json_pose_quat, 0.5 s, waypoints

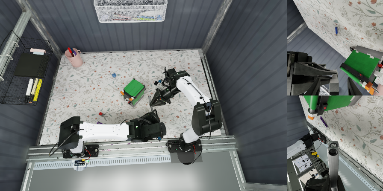R 207 -119 168, -26 75 -61, -2 -63 -77, 10. L 153 -114 172, 78 -31 -54, -13 77 -62, 41. Camera -146 -48 965, 46 -3 -89, -5 -100 0
{"right": {"position": [0.207, -0.119, 0.168], "rotation": [0.426, -0.895, -0.048, 0.125], "gripper": 0.010}, "left": {"position": [0.153, -0.114, 0.172], "rotation": [0.394, -0.200, 0.854, -0.273], "gripper": 0.041}}

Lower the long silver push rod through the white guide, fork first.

{"right": {"rotation": [0.426, -0.895, -0.048, 0.124], "gripper": 0.003}, "left": {"position": [0.153, -0.116, 0.169], "rotation": [0.392, -0.198, 0.855, -0.275], "gripper": 0.042}}
